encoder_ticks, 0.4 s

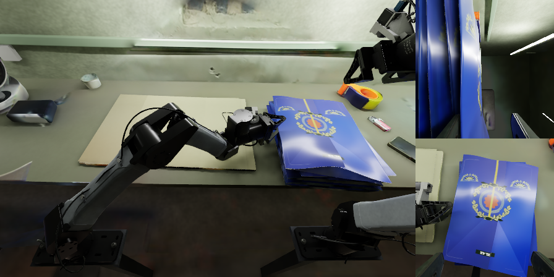R joints -13 76 99 -83 -6 -12, 276 -376 313, 51 -1 -86, 1 -100 1, 92. L joints -56 151 100 52 13 -89, 358 -260 89, 37 -93 1, -1 0 100, 51. Camera -105 11 536, 66 -2 -75, -2 -100 1
1904,2912,3178,1100,1981,1912,92,1416,3767,3184,2641,2193,1030,51

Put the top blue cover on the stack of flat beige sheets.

1904,2912,3178,1100,1981,1912,92,1416,3768,3184,2633,2192,1032,0
